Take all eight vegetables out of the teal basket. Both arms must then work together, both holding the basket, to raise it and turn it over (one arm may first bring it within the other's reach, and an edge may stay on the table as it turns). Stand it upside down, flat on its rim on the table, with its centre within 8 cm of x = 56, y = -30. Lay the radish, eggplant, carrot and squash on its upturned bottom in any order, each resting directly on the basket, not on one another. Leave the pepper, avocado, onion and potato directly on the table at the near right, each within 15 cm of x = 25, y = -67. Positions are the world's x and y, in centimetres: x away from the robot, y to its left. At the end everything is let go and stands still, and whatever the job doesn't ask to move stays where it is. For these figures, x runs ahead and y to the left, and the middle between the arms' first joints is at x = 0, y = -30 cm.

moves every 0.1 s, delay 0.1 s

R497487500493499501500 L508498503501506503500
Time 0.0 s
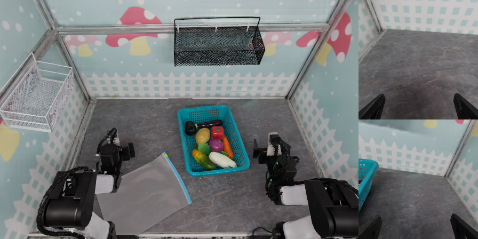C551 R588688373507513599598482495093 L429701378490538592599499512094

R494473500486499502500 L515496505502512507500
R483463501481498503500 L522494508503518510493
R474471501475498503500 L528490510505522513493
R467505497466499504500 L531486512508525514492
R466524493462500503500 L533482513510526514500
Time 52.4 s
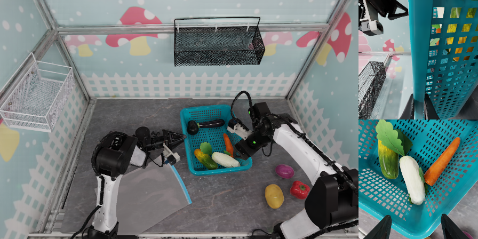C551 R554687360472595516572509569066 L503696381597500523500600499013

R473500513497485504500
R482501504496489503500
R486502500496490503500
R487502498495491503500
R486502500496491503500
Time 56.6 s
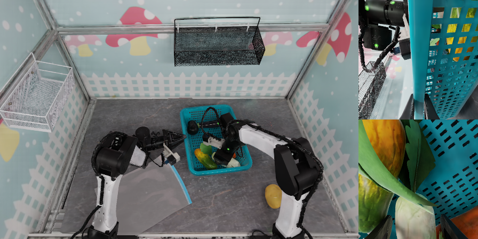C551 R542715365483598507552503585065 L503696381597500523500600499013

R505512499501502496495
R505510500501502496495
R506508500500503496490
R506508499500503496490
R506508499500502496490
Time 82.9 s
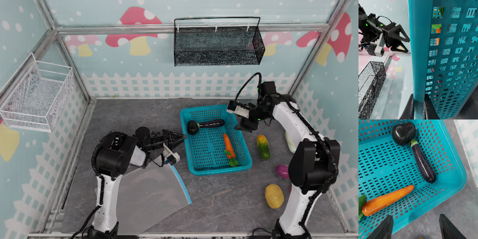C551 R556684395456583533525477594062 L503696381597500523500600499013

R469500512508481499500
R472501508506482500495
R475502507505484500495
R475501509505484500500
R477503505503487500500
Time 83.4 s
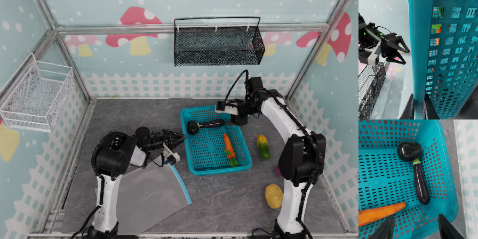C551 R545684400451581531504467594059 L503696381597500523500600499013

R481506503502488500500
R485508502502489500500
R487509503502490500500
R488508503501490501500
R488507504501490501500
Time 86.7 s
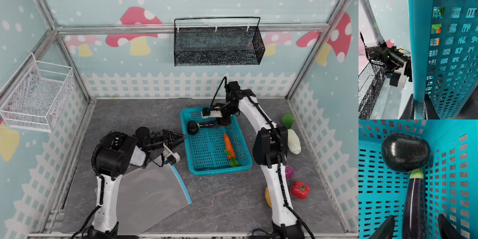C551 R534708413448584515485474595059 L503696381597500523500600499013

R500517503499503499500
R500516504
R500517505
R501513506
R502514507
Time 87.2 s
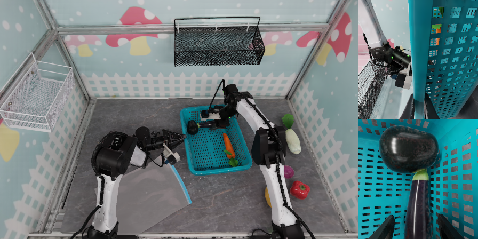C551 R533711412447584513485475596059 L503696381597500524500600499013

R501517508
R502517507
R502515507501503499495
R503512508501503499495
R504510507501503498490
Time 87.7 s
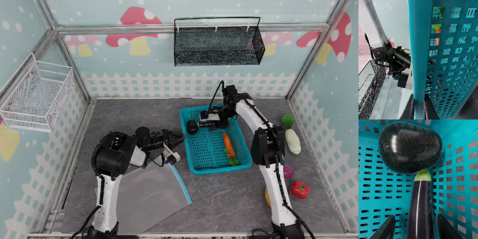C551 R533713413447584513485475596055 L503696382597500524500600499013

R504509506501503498490
R504507505501503498490 L501500498
R505504504500502498490
R504504503500502498490
R504503501499501498490
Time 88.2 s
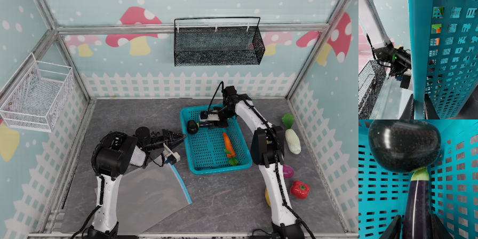C551 R533715414447583515486474595038 L503696382597500524500600499013

R503503499499501498490
R503502499499501498490
R503502499499501499490
R503502499499500499490
R502502498499500499495
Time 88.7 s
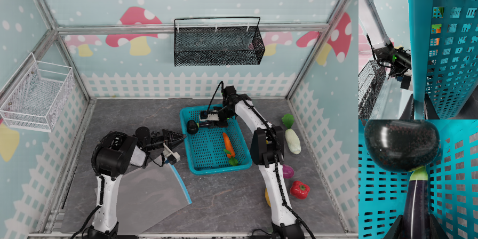C551 R533715414448584515486474596034 L503696382597500524500600499013

R501502498499500499495
R501502498499500499495
R501502498499500499505
R501502498
R501502498
R501501498
R501501499
R501502499
R501502499
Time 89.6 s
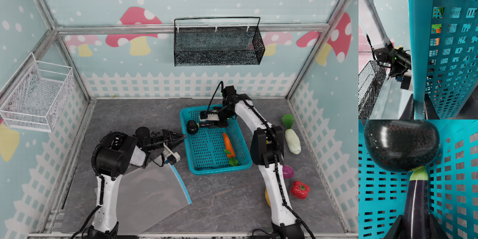C551 R533715414449584515486475596034 L503696381597500524500600499013

R500502499
hold
R500482500
R500463500500501500500
R500444500500509501500
R499429501502517502500
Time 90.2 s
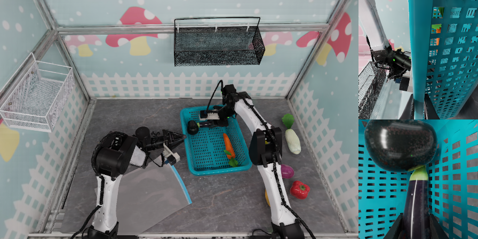C551 R534711415451586515488477596034 L503696381597500523500600499013

R499423498502523503500
R498429501504519504500
R498418504507520505500 L499500502
R504421502508522505500 L499500502
R511422500507525505500 L499500502
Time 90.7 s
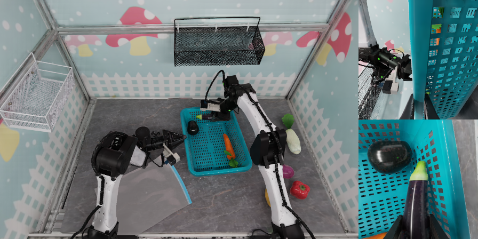C551 R536697413459589522511481598034 L503696381597500522500600499013

R521428499508527505500 L499500502
R528431500510526505500 L500500502
R534444498510524505500 L499500502
R539451502511524505500 L499500502
R541457506512523505500 L500500502
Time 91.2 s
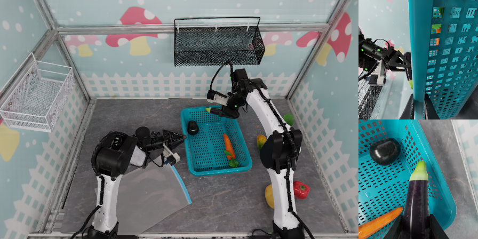C551 R548685408471591531540482590034 L503696381597500522500600499013

R540459510513523505500
R539463514513522504500 L499500502
R538466517513522504500
R537471522514522504500
R536476524513521504500
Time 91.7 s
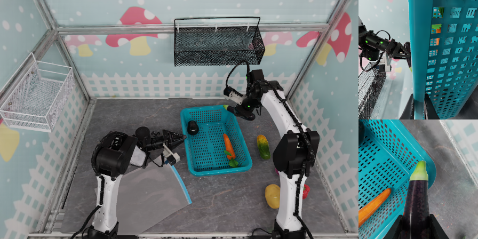C551 R566685409484591538564480575034 L503696381597500522500600499013

R534478528514521503500
R532479532514520503500
R531486534513520503500
R531493536511520503500
R530500537511521503500
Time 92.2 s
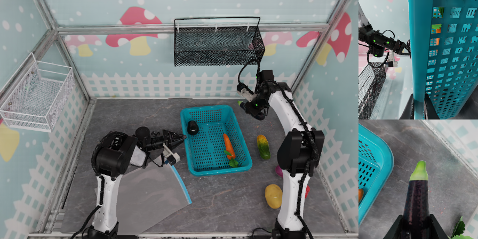C551 R580689416497590543580477555034 L503696381597500522500600499013

R528502536511522502500
R523505532512522502500
R519507530513523502500
R514511527513522501500
R511517523512522501500
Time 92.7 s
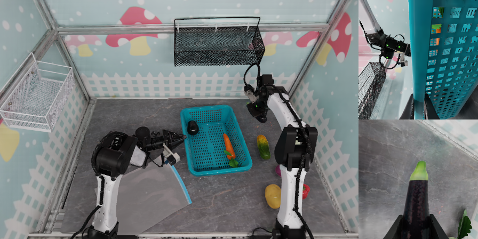C551 R590700422511590543591474531034 L503696381597500522500600499013

R506510520511516502500
R504508519511514502500
R501503519512513502500
R499502519512512502500
R497499517511508502500
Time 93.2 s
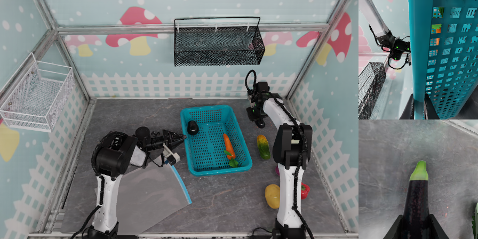C551 R594711423521589540595472513034 L503696381597500522500600499013

R496498517510506502500
R496496516510505502500
R497495517510504502500
R496495516510503502500
R496495515509502502500
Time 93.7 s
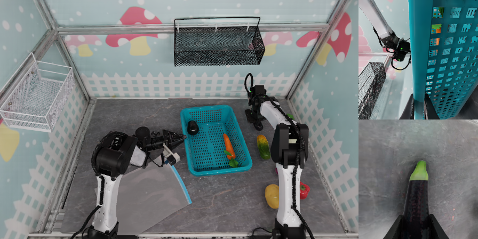C551 R594715423524588540596471506034 L503696381597500522500600499013

R496498514509502502500
R496500514508501502500
R496502513507500502500
R496501512507500503526
R496501511506500503526
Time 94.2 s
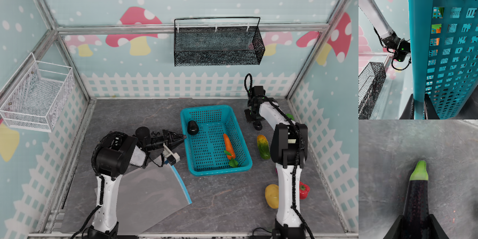C551 R594716424526587542595470503042 L503696381597500522500600499013

R496498511506499503517
R495493512507499503500
R495493512507499503500
R494493512507499503500
R495493510506499503500
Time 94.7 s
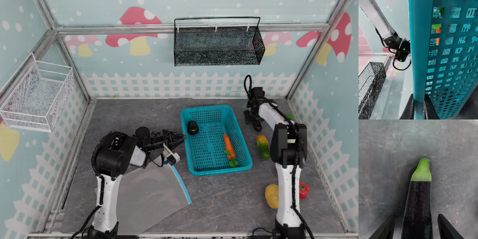C551 R594717424526587542595470503058 L503696381597500522500600499013

R495493509506499503500
R496493508505499503500
R497493506504499502500
R498494503
R499494502
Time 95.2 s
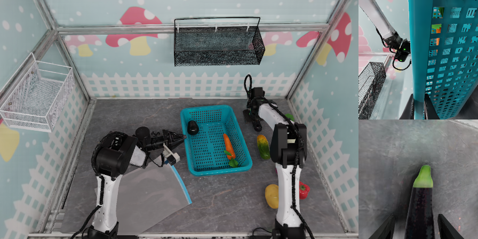C551 R593717426524586546596472502058 L503696381597500522500600499013

R500494501
R500494500
R500494500
R500494500
R500494500
R500495500
R500495500
R500495500
R500495500
R500495500
R501495500
R501497500
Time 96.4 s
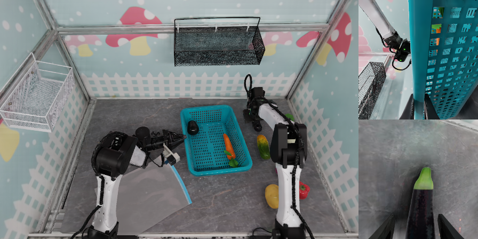C551 R593717427523585547596472502058 L503696381597500522500600499013

R500498500
hold
R495482497499499501500
R490463495500498503500
R484442494500495508500
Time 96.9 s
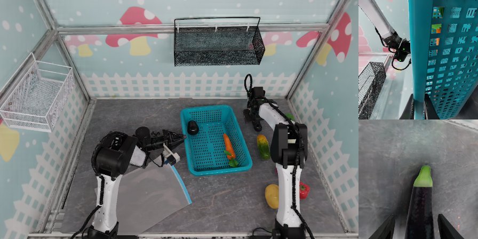C551 R593715425523587544596473503058 L503696381597500522500600499013

R479428495502491512500
R474430493501489515500
R472442487498487516500
R467462483495487515500
R464477480494487515500
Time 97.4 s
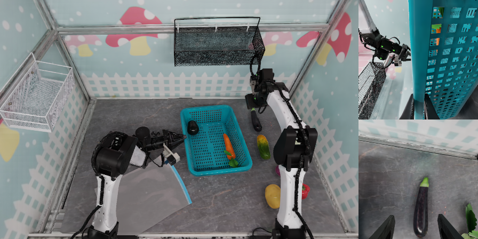C551 R584685425504585552599488512058 L503696381597500522500600499013

R460488479493487514505
R456490481495487514505
R450490484498488514505
R448492486500488514500
R448497486500489514505
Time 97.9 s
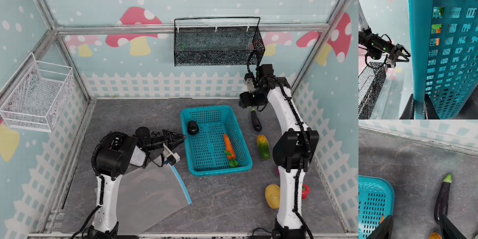C551 R570681418484588546597505525063 L503696381597500522500600499013

R450500490500491514500
R451502493501492514505
R450502494501492514500
R450500493502492514505
R450497494503492514500
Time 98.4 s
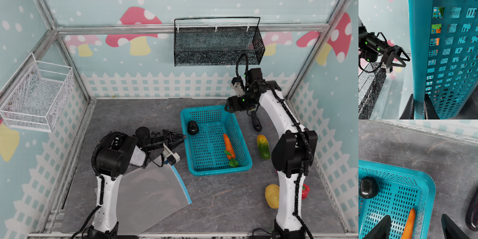C551 R553683412468585541592518534069 L503696381597500522500600499013

R450497494503491514505
R450496494503491514500
R464497498503494511500
R467499498502494511500
R470500499502495511500
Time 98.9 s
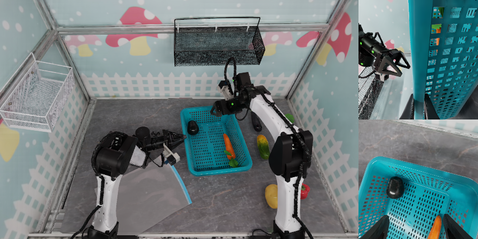C551 R538683408455581538586529542073 L503696381597500522500600499013

R469500498502495511500
R474500499502495509500
R477501501502495508506
R481502503502496507506
R483506503502496507500
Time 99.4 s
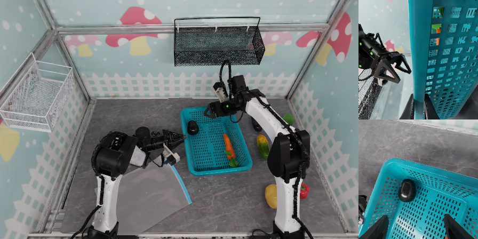C551 R531684407447577537582535545077 L503696381597500522500600499013

R484509502501496506500
R484509501501496506500
R484507502501496506500
R485509502501496506500
R485508502501496506500
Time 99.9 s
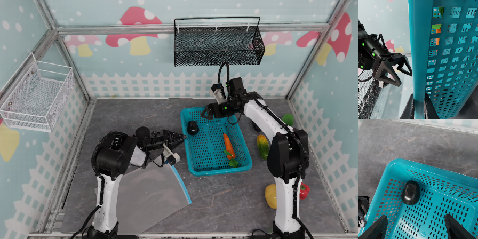C551 R528686406444574536580538547077 L503696381597500522500600499013

R488508502501496505500
R489506502500497504500
R491506502500497503500
R491506502500497503500
R492506502500497503500
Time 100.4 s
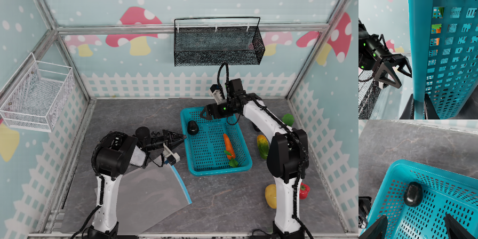C551 R527686406442573535579539548077 L503696381597500522500600499013

R492506502500497503500
R493507502
R495508502
R497510502
R499510501
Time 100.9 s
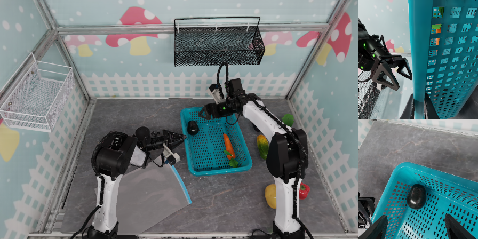C551 R525686406439571535576541550077 L503696381597500523500600499013

R500506501
hold
hold
hold
R495510499500502499500
R490520498
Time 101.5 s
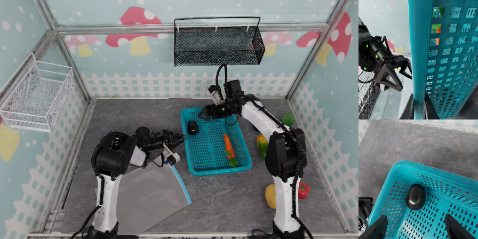C551 R525688407439571534576541550077 L503696381597500523500600499013

R485531496500503499500
R484536497500505499500
R485536502502506499500
R487533507503506499500
R492524509503506499500
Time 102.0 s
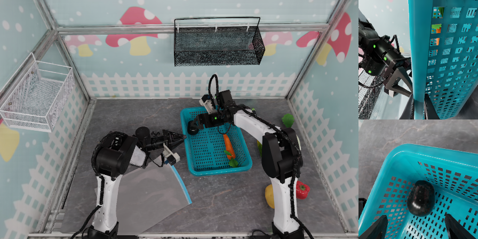C551 R516701403438572532576543549077 L503696381597500523500600499013

R494520510503505498500
R496517509503504498500
R496517508502504498500
R498515506501503498500
R499514504501503498500
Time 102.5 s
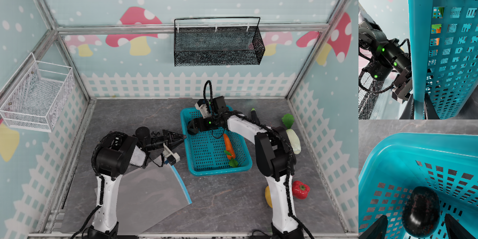C551 R513708404439571534576543548077 L503696381597500523500600499013

R500513504501503498500
R500512504501503498500
R500514503501503498500
R500513502500503498500
R499514501500503497500
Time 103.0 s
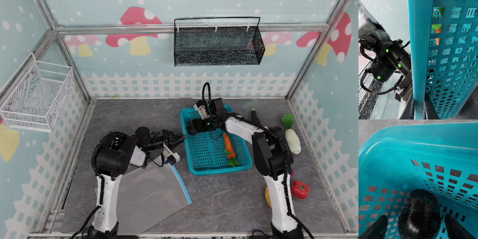C551 R512710406439570536577542548077 L503696381597500523500600499013

R497515500500502497500
R497514499499502497495
R497512498499501498495
R497510497499501498490
R498507497499501498490
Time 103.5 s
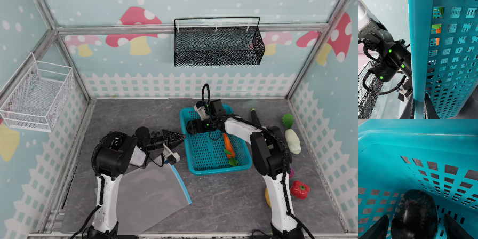C551 R512712406440571537578542547071 L503696381597500524500600499013

R498507497500501498490
R500506498500501498490
R501507499499501498490
R501505499499501499490
R501504499499501499490
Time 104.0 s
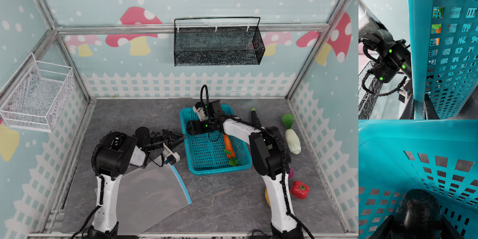C551 R511713406440571537578541547058 L503696381597500524500600499013

R502503499499501499490
R502503500500500499490
R501503499500500499495
R501503499500500500495
R501503499499500500495
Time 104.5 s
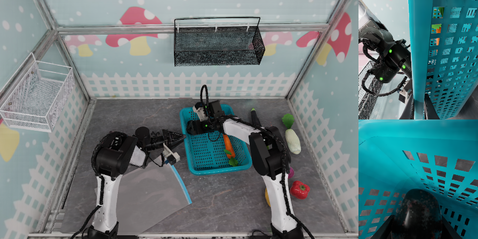C551 R511713406441571537578541547056 L503696381597500524500600499013

R502502499499500499505
R502503499
R502502499
R502502499
R502482499
R501462499
R502441499498502497500
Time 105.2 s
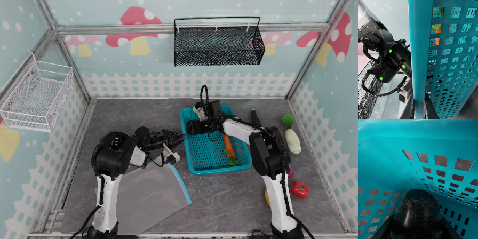C551 R511713405442573536579541546056 L503696381597500524500600499013

R501421501499504496500
R500427502502503498500
R506425496502505497500
R515429489500506496500
R525432484500507495500
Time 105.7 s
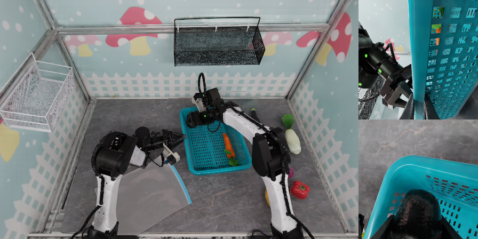C551 R511698405449579534584537541056 L503696381597500524500600499013

R532432480502506496500
R539443475503506497500
R541457473503505498500
R545470474502506497500
R545475477503505497500
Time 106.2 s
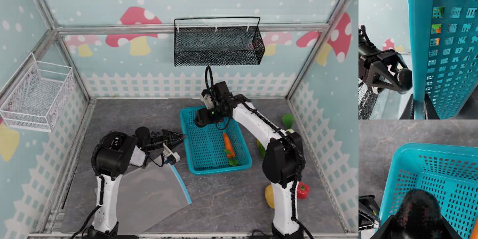C551 R523687395457584533588532534056 L503696381597500524500600499013

R542473479505504498500
R541471478506503498500
R540469479506503498500
R540470479506503497500
R540473478506502497500
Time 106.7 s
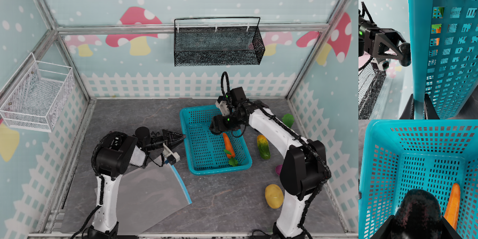C551 R539686386464587534592528527056 L503696381597500524500600499013

R541476476505502497500
R541477476504502497500
R540478476504502496500
R540479475504502496500
R540481474504502496500
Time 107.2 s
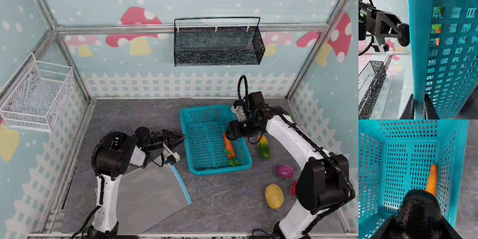C551 R554684376470589534595523522056 L503696381597500524500600499013

R540481474504502496500
R540482474504502496500
R539483473503502496500
R539484472503501495500
R538485472502501495500
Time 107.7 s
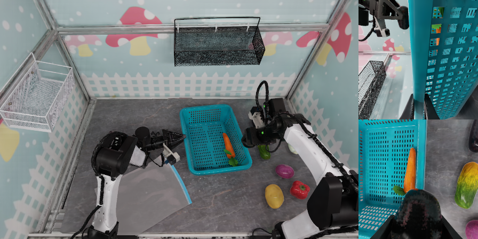C551 R570683367477591535597519516056 L503696381597500524500600499013

R538486471502501495500
R538490471502501495500
R537494470501501494500
R533503473501501494500
R530511476501501493500
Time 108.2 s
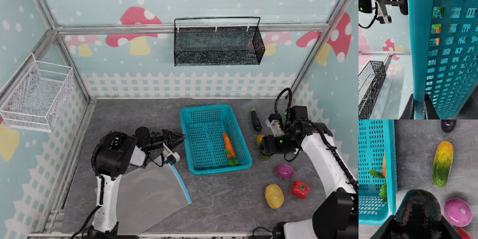C551 R585684356484593533599513510056 L503696381597500524500600499013

R522521482501502493500
R517525491503502493500
R511527500505502493500
R509526506507503493500
R507512510508502494500
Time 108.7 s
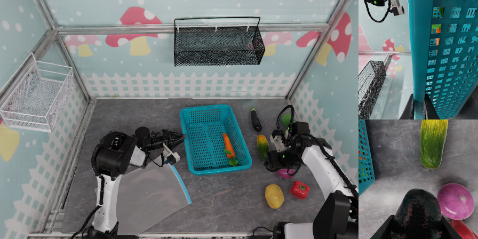C551 R591700348491596526600507507056 L503696381597500524500600499013

R506509513509503495500
R504508514508503496500
R503513511506503497500
R503507509505503498500
R503503510506503498500
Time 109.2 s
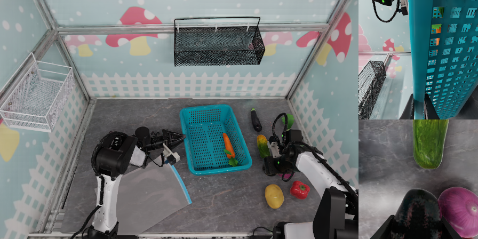C551 R591708348496596527600502505056 L503696381597500524500600499013

R503501510506503498500
R502503509505502499500
R502503508504502499500
R502501507504502499500
R502500507505502499500
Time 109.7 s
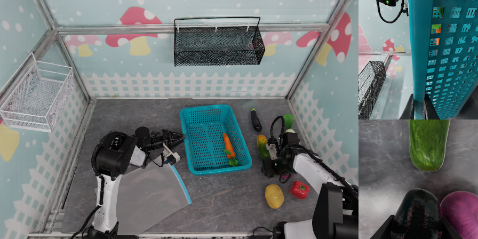C551 R592712349498596528600500504056 L503696381597500524500600499013

R502500507505501500500
R502501507504501500500
R501498507504501500526
R501495507504501500526
R501493506504501500517
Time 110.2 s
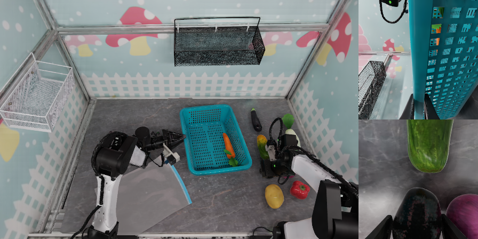C551 R592714349499596529600500504079 L503696381597500524500600499013

R501493505504501500500
R501493505504501500500
R501493505504501500500
R501493504504501500500
R501494504503501500500
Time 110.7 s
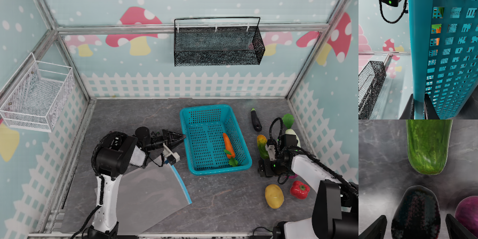C551 R592714350499595530600500503080 L503696381597500524500600499013

R501495503
R501496502
R501497501
R500498501
hold
